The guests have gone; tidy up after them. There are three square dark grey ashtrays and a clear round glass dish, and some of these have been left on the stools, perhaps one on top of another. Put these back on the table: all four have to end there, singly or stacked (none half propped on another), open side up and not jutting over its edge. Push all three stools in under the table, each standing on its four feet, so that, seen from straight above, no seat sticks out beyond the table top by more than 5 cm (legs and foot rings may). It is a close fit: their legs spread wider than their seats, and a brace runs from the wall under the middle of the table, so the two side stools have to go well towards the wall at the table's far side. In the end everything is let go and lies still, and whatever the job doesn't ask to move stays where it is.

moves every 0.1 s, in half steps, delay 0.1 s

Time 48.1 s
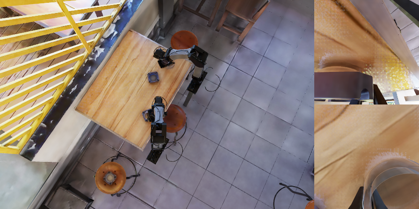C576 R506945445492598519591500541012 L477943330460590483532496405017

R501496513510502501490 L498504515510504501490
R501496513510502501490 L498502515510502501490
R503496512509502499490 L498502513510502501490
R503496512509502499490 L500502512507502500490
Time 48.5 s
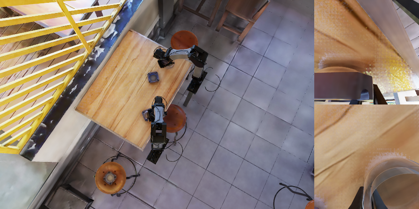C576 R505946445491598520591500541012 L476943331460590484532498405017

R502496511509502499490 L501500509507502500490
R502496508507502500490 L501500506
R501496506 L503498505
R501496502 L504498502
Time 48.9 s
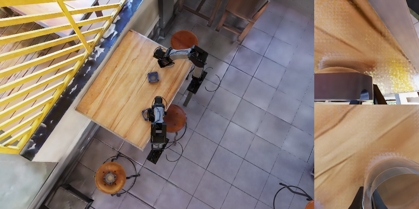C576 R506946446492597523592499540012 L476944332459590486531500405017

R501498502 L504498502
L504498502
L504498502
L504498502
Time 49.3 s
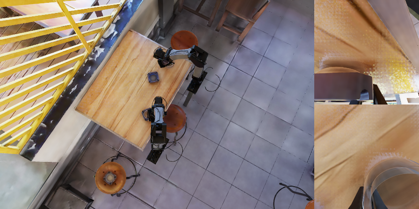C576 R506945447492597523592498540012 L476944332459590487531501405017

L504498502
hold
hold
R500496500500500500540 L502496499499498498530
R500494500500500500540 L500496500499498498530
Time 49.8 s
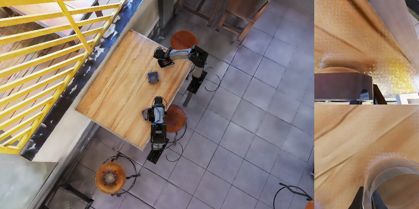C576 R506945447492597524592498540022 L476944332459590487531501405022

R499494498498498501540 L500494500500500500524
R498492497497498499540 L500492500
R497480495496498500535 L498480501
R497468495496498500516 L497470499
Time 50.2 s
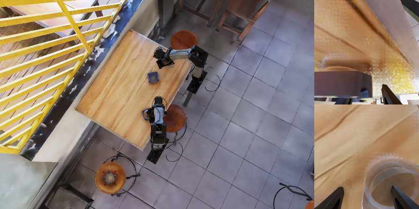C576 R506945447492597525592497539083 L476943332460591488531501405045

R495434496 L499438498
R493404497 L498410497
R498404489496494500500 L494410485493494500500
R512420477493490497500 L489426469490490499500
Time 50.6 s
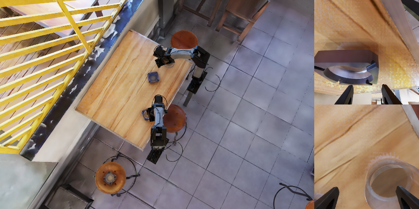C576 R504934449488596527592500539091 L476932336460591493531507405045

R539450440488476491500 L472452433486474497500
R553462410486462488500 L454464407487460494500
R571474374482440485500 L437474382491438493500
R592492345476422479500 L431486364492422491500
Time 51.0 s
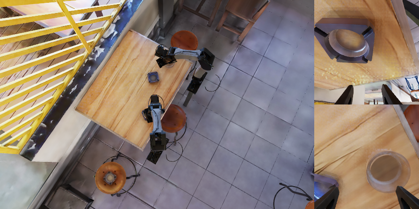C576 R508926440485595526586499552091 L469925327464593487547506412045

R600510336472410472500 L436504357491414489500
R599516338473406470500 L442512364493410488500
R594520349473404467500 L451518378498410489500
R593524356477404465500 L456520387501410490500
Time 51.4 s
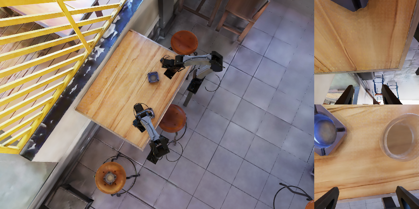C576 R521926416486598514552496585091 L456925307478594474583504445045

R592526366481406465500 L461524395504412491500
R592528373483408464500 L460526405505412492500
R590530381487410463500 L458532413509412495500
R587530388492412463500 L456540422510412497500
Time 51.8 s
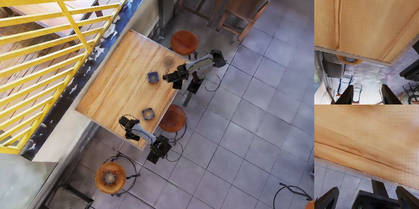C576 R531930396493600506503494600091 L448928289496595471600501491045

R586538395497412460500 L453546425512412500500
R584544399501412460500 L449546430513412502500
R577550403504414463500 L447550434515410505500
R568552399504414467500 L442550437515408510500
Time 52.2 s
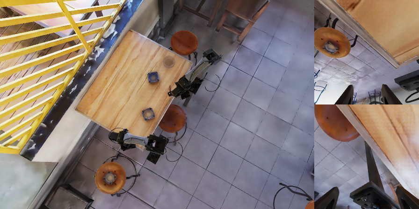C576 R543938382505599513454491588091 L443935274511597477592499538045

R556556399503414470500 L438554439514408515500
R549558394502414473500 L436558440513406518500
R539566393502412476500 L436566440512406521500
R536576400505410476500 L436570440511406522500
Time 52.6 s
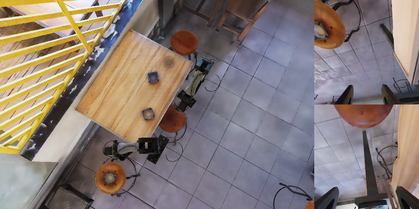C576 R550948369507597525418492556091 L437943263514598489565499576045

R528586406508410479500 L435576441510404524500
R520594413513408483500 L435582441509404527500
R511600417513406487500 L432588440506402529500
R506606420515404491500 L434594439502402531500
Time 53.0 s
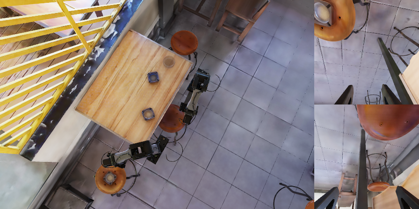C576 R554961357501594533402495518091 L432953254509600497529500596045

R502612417518404494500 L435602438500400531500
R498616415521402497500 L438608435498400532500
R497622406522402498500 L433612426495398531500
R497624402523404500500 L427612417491398531500
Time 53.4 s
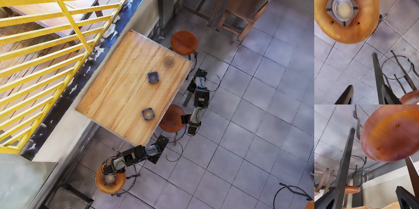C576 R554979343483591537405495470091 L424967245497600498482501598045

R498612410522418501500 L418612405486398532500
R497598425520432502500 L401608389482400532500
R499570456519452500500 L396592385478412529500
R500552477518466499500 L411580390479424524500
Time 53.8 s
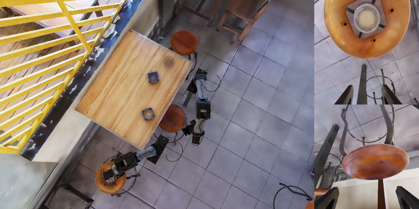C576 R553998324464588530426493433091 L413987232489599491437500577045

R503532501517478497500 L440558415483444515500
R505524513516488495500 L465546437487458510500
R506520522516492495500 L487532459490472503500
R509520523515494494500 L500526472492480502500
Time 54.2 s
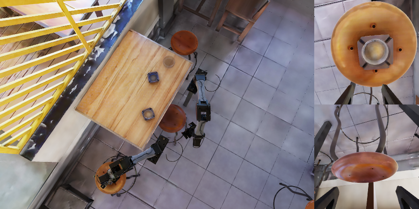C576 R552999321461587529431493428091 L404993224485598484423498564045

R510520524515496494500 L504524479493486500500
R512522523515498494500 L505522481493488500500
R510518524515498494500 L505524481495490499500
R511508522513500495500 L505524481495490499500
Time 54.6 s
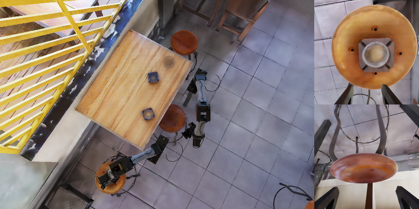C576 R552999322460587529432494427091 L404993223485597483421498561045

R509500518509500495500 L505520485495492499500
R508496509504502495500 L503510489496496500500
R507498508 L498500492
R505498504 L497498495
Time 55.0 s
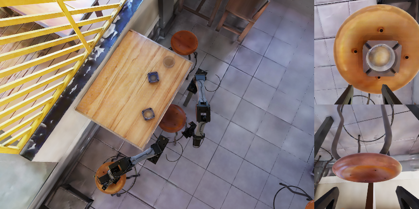C576 R553999324461586533433498426091 L405996222486597481419500558045

R504498502
hold
hold
hold
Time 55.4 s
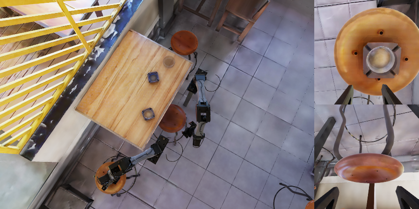C576 R553999324463586534432499426091 L404996221486597480418500558045

hold
L499512498
L499522494
L495550484
L492572479502504499500
R500498496 L490576480
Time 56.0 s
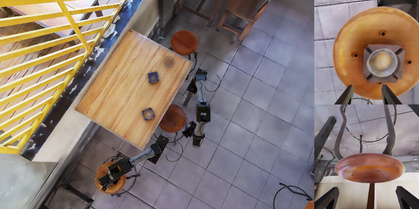C576 R553999325463586534432500426091 L404999219486597480418500557045

R500498496 L489570486500508500500
R500498496 L488550491499508503500
R500498496 L481538492499508503500
R500498496 L485524495499506503500
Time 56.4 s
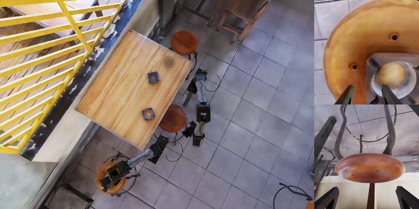C576 R553999325463586534432500426091 L404999217487597480418501557045

R500498496 L488518496499506503500
R500498496 L496510500
R500498496 L498506501
R500498496 L498504501
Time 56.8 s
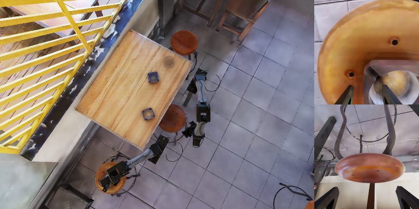C576 R553999325463586534432500426091 L402999216486597479418500557045

R500498496 L499504503
R500498496 L499504503
R500498496 L499504503
R500498496 L500504504
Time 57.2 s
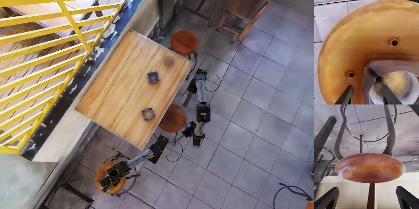C576 R553999325463586534432500426091 L402999216486597479419501558045

R500498496 L499502503
R498498497
R500498496
R500498496
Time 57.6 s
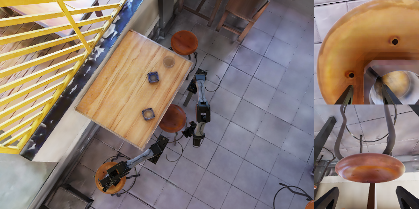C576 R553999325463586534432500426091 L402999216486597479419501559045

R500498496
R500498496
R498498497
R500498496
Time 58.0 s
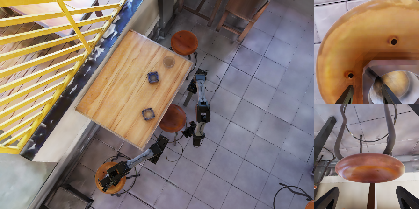C576 R553999325463586534432500426091 L402999216486597480419500559045

hold
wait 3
R489504490499504498500 L501500502502500499460
R480508482497508495500 L500500500502500499460
R461520465492518491500 L501500502502500499475
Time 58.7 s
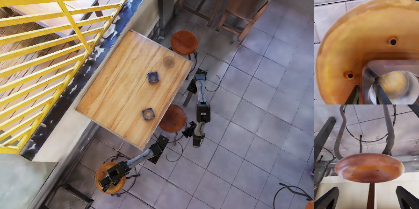C576 R553999322463587532432498427091 L402999216485597480420500559012

R443536464492528486500 L504502502501500497489
R452542486499524487500 L505502504501500497489
R459564510504528484500 L505502504501500497489
R471578522507530480500 L505502504
